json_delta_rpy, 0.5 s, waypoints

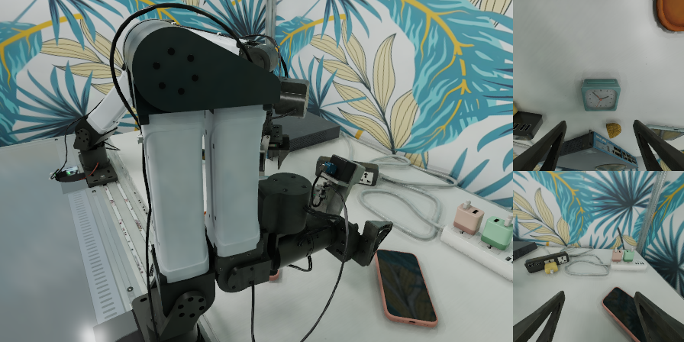R 324 -325 116, 100 2 -7, 2 -100 1, 93. L 319 -26 77, 10 13 -99, -81 58 -1, 89. Camera -59 -598 432, 48 74 -48, 84 -54 0

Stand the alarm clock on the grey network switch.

{"left": {"position": {"x": -7.4, "y": 0.1, "z": -55.5}, "rotation": {"roll": 0.1, "pitch": 0.4, "yaw": -0.7}}}
